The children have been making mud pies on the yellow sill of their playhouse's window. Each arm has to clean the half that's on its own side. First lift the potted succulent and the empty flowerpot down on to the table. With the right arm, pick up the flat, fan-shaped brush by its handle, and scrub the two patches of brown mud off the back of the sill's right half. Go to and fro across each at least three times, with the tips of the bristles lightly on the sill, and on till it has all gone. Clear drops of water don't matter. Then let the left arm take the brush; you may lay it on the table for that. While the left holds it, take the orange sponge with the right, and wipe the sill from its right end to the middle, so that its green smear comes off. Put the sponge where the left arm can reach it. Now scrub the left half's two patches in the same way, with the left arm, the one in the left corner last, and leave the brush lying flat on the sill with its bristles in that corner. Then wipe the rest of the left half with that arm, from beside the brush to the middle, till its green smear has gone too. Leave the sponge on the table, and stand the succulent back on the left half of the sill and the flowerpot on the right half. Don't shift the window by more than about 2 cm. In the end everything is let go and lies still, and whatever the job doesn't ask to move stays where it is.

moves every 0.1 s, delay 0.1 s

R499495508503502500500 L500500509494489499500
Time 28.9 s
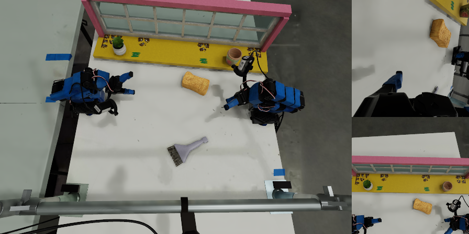C570 R551651318446584509572541556114 L465649329576564512436577502114

R496487516506505502500 L500499517488479497500
R497483525508508501495 L498498525482469495493
R498481530509509500495 L497498530479464493493
R500482533509510499493 L494498532479462491491
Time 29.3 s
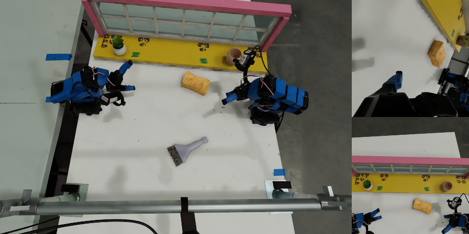C570 R550648324448583519576536554112 L465649336574563524446577465110

R503484534509510498500 L491499532478461490495
R506485534509510497494 L489497532479461488493
R508486535509510497500 L487498532480462487495
R512489535510510496494 L485496531482462485492
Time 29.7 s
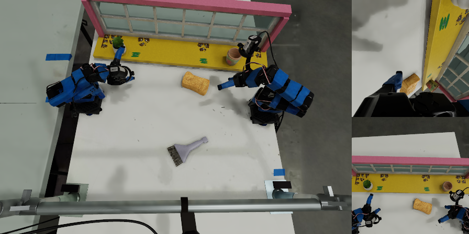C570 R551643337455582535584526547105 L462649347564564543491562422102

R516491535509510495500 L483497529482463484495
R520493534509511494494 L481496527484464483493
R522494533509511494500 L480496526486465483495
R525496530508510493495 L479496524488466482493
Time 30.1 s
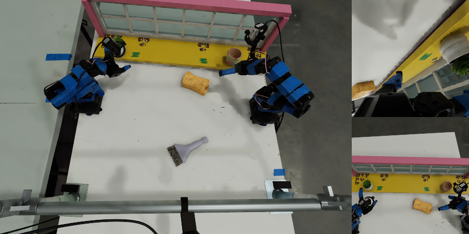C570 R558641350468580550591513538099 L456648358551563558549535420094

R526497528507510493500 L477497522489467482495
R523499523505508494500 L479497518491472484495
R520499518504507495500 L483497514494477486500
R511498511503504497500 L491497508498488492500
